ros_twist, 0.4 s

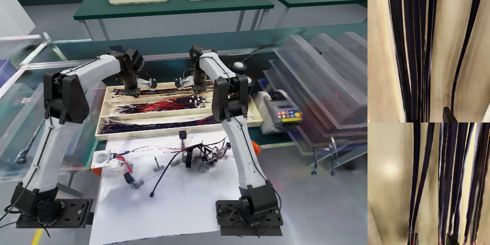R 566 -176 29, 27 2 -96, 96 10 27, 30. L 535 140 31, 28 5 -96, -95 -12 -28, 23. Camera -65 -108 607, 59 0 -81, 0 -100 0

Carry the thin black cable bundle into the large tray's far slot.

right_twist: {linear: {x: 0.001, y: -0.004, z: 0.001}, angular: {x: 0.00, y: 0.00, z: 0.00}}
right_gripper: {position: 0.026}
left_twist: {linear: {x: 0.000, y: 0.001, z: 0.000}, angular: {x: 0.00, y: 0.00, z: 0.00}}
left_gripper: {position: 0.020}
